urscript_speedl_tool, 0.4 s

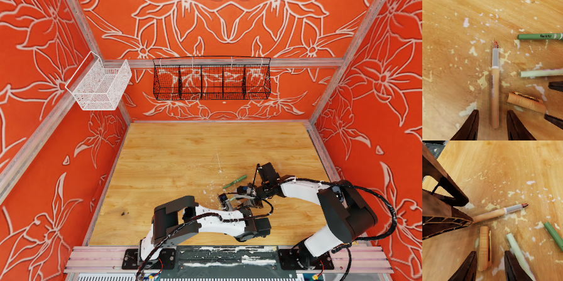R 119 836 343, -77 64 -10, -14 -2 99, 32. L 63 842 295, -19 77 62, 90 -11 41, 33. Camera 877, -1 77 64, 100 1 0

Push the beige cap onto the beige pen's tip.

speedl(in_tool([-0.020, -0.001, 0.015, -0.01, -0.01, 0.00]), a=5) # right
rq_move(164) # right
speedl(in_tool([-0.014, -0.002, 0.017, -0.01, 0.00, 0.00]), a=5) # left
rq_move(163) # left
